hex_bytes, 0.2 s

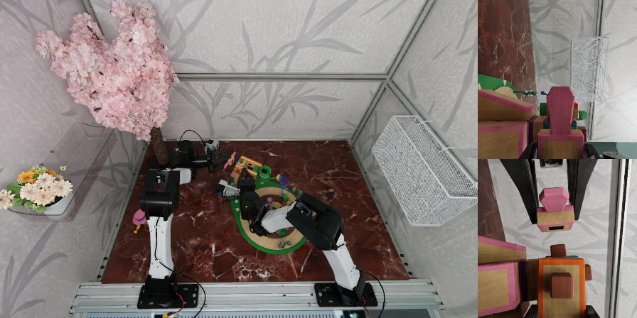R 24 734 543, -8 -6 99, 8 -100 -6, 31. L -42 730 610, 100 1 8, 1 -100 -1, 30. Camera 882, 0 77 64, 100 0 0

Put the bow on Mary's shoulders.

800800800800800800FFF800800800800800800FFF
